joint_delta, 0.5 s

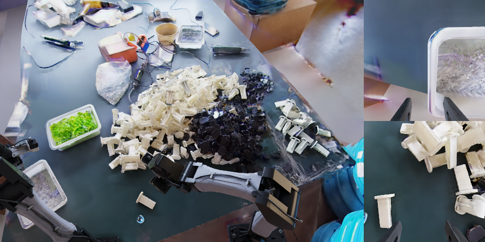R joints 60 93 63 -24 7 8, 221 45 118, 39 44 -81, 76 -65 1, 57. L joints 44 128 120 -78 1 98, 322 620 107, 3 2 -100, -81 -58 -4, 42. Camera -96 -35 944, 57 -3 -82, -8 -100 -2

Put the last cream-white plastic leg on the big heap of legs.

R634563505481520577501 L500500500500500500499
